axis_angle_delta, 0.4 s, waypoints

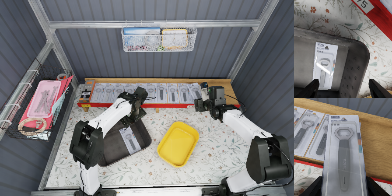R 444 -259 165, 73 6 -68, 17 -98 10, 67. L 359 127 123, 22 7 -97, 59 -80 8, 83. Camera -107 54 902, 62 -1 -78, -2 -100 -1

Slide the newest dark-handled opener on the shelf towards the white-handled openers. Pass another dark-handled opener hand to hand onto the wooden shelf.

right position: 2.8 -4.9 0.2; rotation: 0.48 0.22 -0.85 7.6; gripper: 5.4
left position: -0.4 1.6 0.0; rotation: 0.17 -0.21 -0.96 4.3; gripper: 8.4
